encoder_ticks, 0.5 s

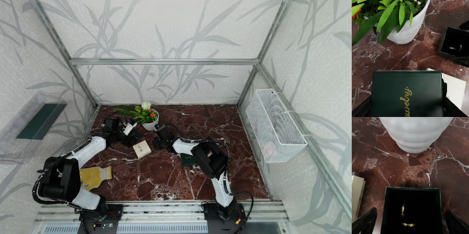R joints 42 118 72 -1 8 8, 398 30 40, 58 35 -74, 52 -85 0, 95. L joints -8 89 56 -19 16 25, 384 202 110, 53 -35 -77, -61 -79 -5, 85. Camera -115 -59 905, 63 -1 -77, -1 -100 0
2531,3391,2870,2033,2136,2135,95,1961,3062,2680,1827,2225,2332,85

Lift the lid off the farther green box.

2529,3410,2856,2067,2135,2140,95,1961,3062,2680,1827,2225,2332,82
